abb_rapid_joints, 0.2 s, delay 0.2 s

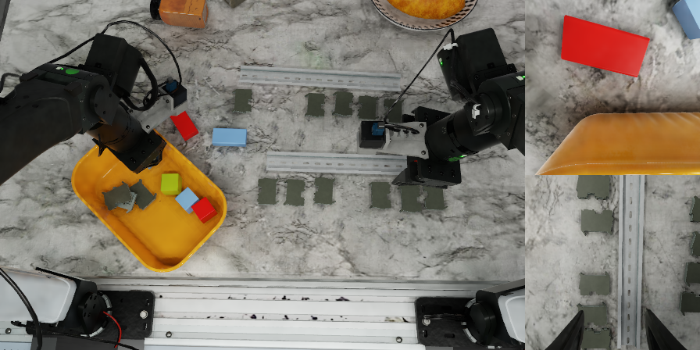R joints 15 81 53 -54 -22 -72, 228 -176 81, 1 39 -92, 100 -3 0, 54. L joints -13 90 53 -47 3 29, 263 230 35, 8 -7 -99, -68 -74 0, 39. Camera 7 -6 712, 30 6 -95, 2 -100 -5
T_ROB_R: MoveAbsJ [14.9,80.9,52.5,-53.9,-22.5,-71.7], vmax, fine, tool0;
T_ROB_R: g_MoveTo 53.6;
T_ROB_L: MoveAbsJ [-13.5,90.2,52.5,-47.1,3.3,28.6], vmax, fine, tool0;
T_ROB_L: g_MoveTo 39.0;

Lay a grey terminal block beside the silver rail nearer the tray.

T_ROB_L: MoveAbsJ [-13.4,84.0,56.5,-58.0,1.7,31.0], vmax, fine, tool0;
T_ROB_L: g_MoveTo 44.1;
